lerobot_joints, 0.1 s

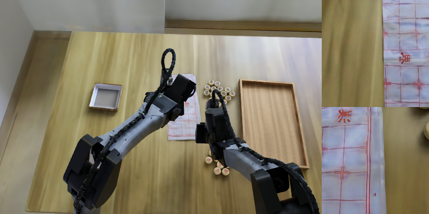R joints 17 94 43 2 4 14, 385 -125 62, 65 13 -75, 7 -99 -12, 25. L joints -34 111 89 -38 -24 -32, 432 19 146, 60 8 -79, 8 -100 -3, 68. Camera -55 17 959, 50 2 -87, 4 -100 0
{"right_j1.pos": 16.7, "right_j2.pos": 94.0, "right_j3.pos": 43.1, "right_j4.pos": 2.2, "right_j5.pos": 3.7, "right_j6.pos": 14.2, "right_grip.pos": 26, "left_j1.pos": -34.4, "left_j2.pos": 110.6, "left_j3.pos": 88.7, "left_j4.pos": -38.3, "left_j5.pos": -23.9, "left_j6.pos": -32.0, "left_grip.pos": 73}

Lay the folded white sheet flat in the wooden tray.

{"right_j1.pos": 16.4, "right_j2.pos": 108.3, "right_j3.pos": 63.6, "right_j4.pos": -11.1, "right_j5.pos": 4.9, "right_j6.pos": 12.2, "right_grip.pos": 39, "left_j1.pos": -28.8, "left_j2.pos": 93.2, "left_j3.pos": 76.3, "left_j4.pos": -38.5, "left_j5.pos": -19.9, "left_j6.pos": -25.6, "left_grip.pos": 95}
